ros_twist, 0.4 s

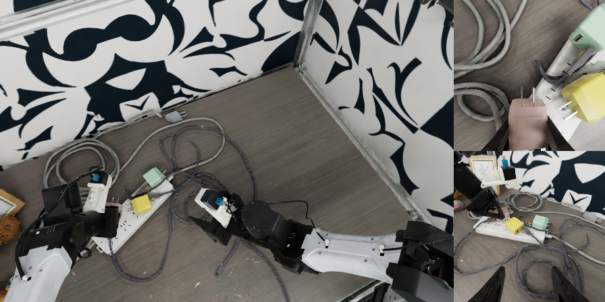R 378 -37 119, 75 57 -33, 60 -80 0, 56. L 487 168 56, 41 -26 -88, -53 -85 0, 38. Camera 164 -9 776, 43 -20 -88, -45 -89 -1

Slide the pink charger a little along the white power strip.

right_twist: {linear: {x: 0.000, y: 0.000, z: 0.000}, angular: {x: 0.00, y: 0.00, z: 0.00}}
right_gripper: {position: 0.057}
left_twist: {linear: {x: 0.003, y: -0.003, z: 0.007}, angular: {x: -0.01, y: -0.02, z: 0.00}}
left_gripper: {position: 0.000}
